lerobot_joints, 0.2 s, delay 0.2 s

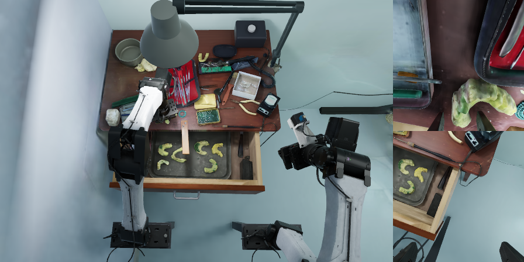R joints -17 71 68 -66 -14 -34, 268 -264 191, 40 14 -91, 35 -94 0, 85. L joints -8 132 107 -66 1 -29, 433 165 16, -3 -1 -100, 34 -94 0, 35. Camera 72 25 916, 33 2 -94, 1 -100 -1
{"right_j1.pos": -16.7, "right_j2.pos": 71.3, "right_j3.pos": 68.2, "right_j4.pos": -66.4, "right_j5.pos": -14.5, "right_j6.pos": -34.3, "right_grip.pos": 90, "left_j1.pos": -8.2, "left_j2.pos": 132.1, "left_j3.pos": 106.6, "left_j4.pos": -66.2, "left_j5.pos": 1.0, "left_j6.pos": -28.5, "left_grip.pos": 37}

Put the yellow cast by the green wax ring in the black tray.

{"right_j1.pos": -16.7, "right_j2.pos": 71.3, "right_j3.pos": 68.2, "right_j4.pos": -66.4, "right_j5.pos": -14.5, "right_j6.pos": -34.3, "right_grip.pos": 90, "left_j1.pos": -8.2, "left_j2.pos": 134.4, "left_j3.pos": 106.3, "left_j4.pos": -66.3, "left_j5.pos": 0.7, "left_j6.pos": -29.7, "left_grip.pos": 0}
